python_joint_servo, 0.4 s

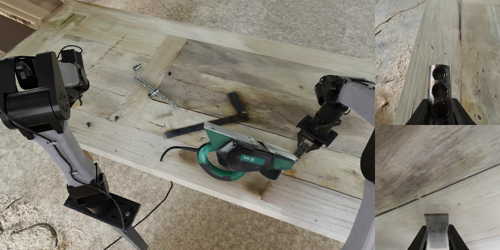R joints 11 126 99 -69 -3 38, 384 -219 29, -12 5 -99, -45 -89 1, 27. L joints 35 97 55 -20 -39 -52, 238 613 75, -8 73 -68, 99 11 1, 32. Camera -118 -1 705, 55 20 -81, 34 -94 0
right.servo_j([0.200, 2.196, 1.727, -1.196, -0.056, 0.663])
right.gripper.move(0.027)
left.servo_j([0.608, 1.700, 0.956, -0.347, -0.686, -0.910])
left.gripper.move(0.032)

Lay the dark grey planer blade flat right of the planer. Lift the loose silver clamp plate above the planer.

right.servo_j([0.112, 2.014, 1.575, -1.231, -0.031, 0.371])
right.gripper.move(0.000)
left.servo_j([0.423, 1.475, 0.842, -0.413, -0.797, -0.941])
left.gripper.move(0.000)
